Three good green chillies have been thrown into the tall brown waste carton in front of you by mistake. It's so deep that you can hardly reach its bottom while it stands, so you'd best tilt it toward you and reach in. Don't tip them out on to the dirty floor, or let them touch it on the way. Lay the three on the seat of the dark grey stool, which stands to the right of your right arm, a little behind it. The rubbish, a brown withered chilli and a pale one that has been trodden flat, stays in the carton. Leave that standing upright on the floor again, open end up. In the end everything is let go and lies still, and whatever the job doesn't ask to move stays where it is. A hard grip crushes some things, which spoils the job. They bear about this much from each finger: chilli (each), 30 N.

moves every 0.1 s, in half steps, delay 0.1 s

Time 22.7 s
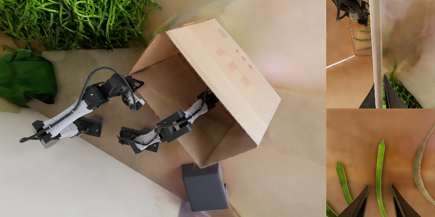C602 R533818254553574541555507417046 L427758251558579516436558449008

hold
L499502504
L499502502
L499502502
L499502504
L499502502
R502504501
R502504501
R502504501
R502504501
R502504501
R502506501
R502506500
R502506500
R502506500
R502506500
R502506500
R502506500
R502506500
R502506500
R502506500
R502506500498502500461
R502506500498502500461
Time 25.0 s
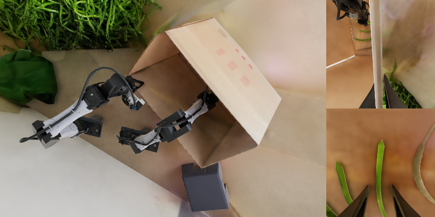C602 R534817254554574541554506416023 L427758251559579516436558449008

R494508501500500502483 L497502503
R492508500
R494508499
R494506499
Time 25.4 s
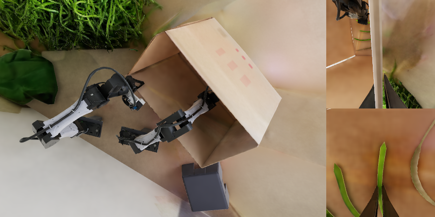C602 R534817254554573541554507416005 L427758251559579517436558449008

R475468481
R456430463
R445392444499502502500
R462340446503504495500
R494352468507504488500
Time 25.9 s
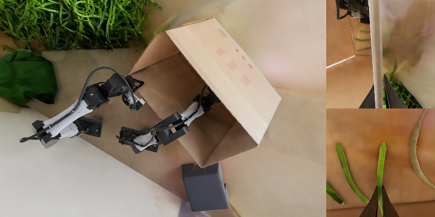C602 R523812247549579537553507416005 L427758251559579516436558449008

R493362456507506488500
R472384437501506498500
R460376419500510500500
R473348422504510493500
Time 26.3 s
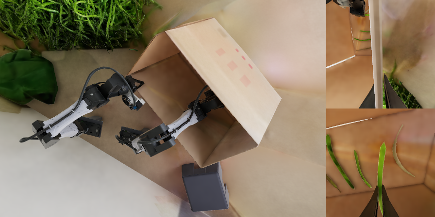C602 R520796238550579535549507413005 L427758251559579516436558449008

R475342424506512490500
R470352419506512490500
R465364418504512493500
R465368416504514493500
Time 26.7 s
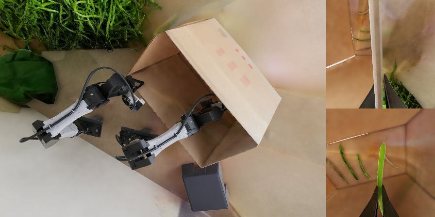C602 R516774226554578531543507410005 L427758251559579516436558449008

R465368416504514493500
R467364417506514490500
R474354418507516486500
R481344422508516482500
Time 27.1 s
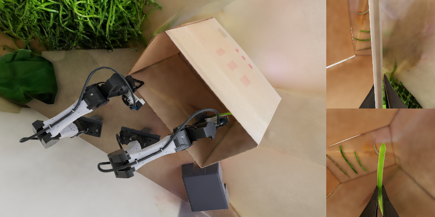C602 R510760211554581525533507406005 L427758251559579516436558449008

R478344419508518482500
R475350416508518484500
R482390443506510484500
R490424476506502484500
